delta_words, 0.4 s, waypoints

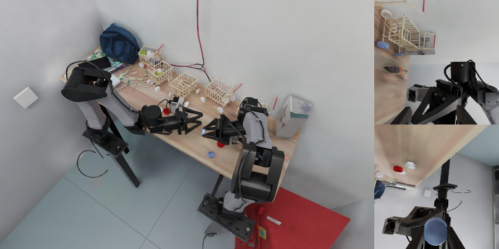R 79 748 411, -78 59 19, -15 11 -98, 28. L 50 722 458, 98 1 19, 2 -100 -1, 56. Camera 907, 0 86 51, 100 0 0

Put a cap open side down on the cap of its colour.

R right 1 down 38 near 46 tipaway 15 ccw 21 tipright 25 close 10 L left 21 down 28 away 55 tipaway 22 ccw 2 tipleft 15 open 1
